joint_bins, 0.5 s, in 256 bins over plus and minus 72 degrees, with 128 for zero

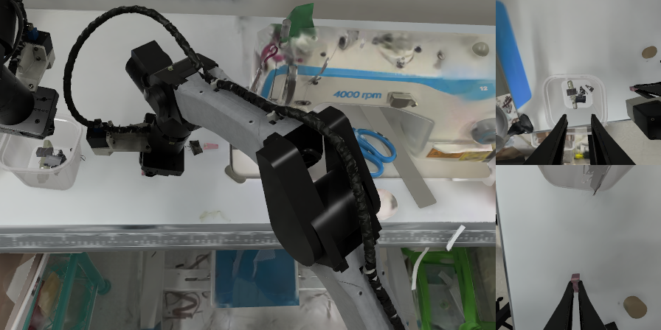R joints 36 142 118 -55 -16 -54, 396 93 16, -1 33 -94, 100 3 -1, 9. L joints 0 104 83 -52 1 11, 405 249 124, 29 -2 -96, -18 -98 -4, 34. Camera 5 2 691, 51 -10 -86, -4 -100 9

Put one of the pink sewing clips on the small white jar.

127 110 121 130 128 128 2 128 128 128 128 128 128 91
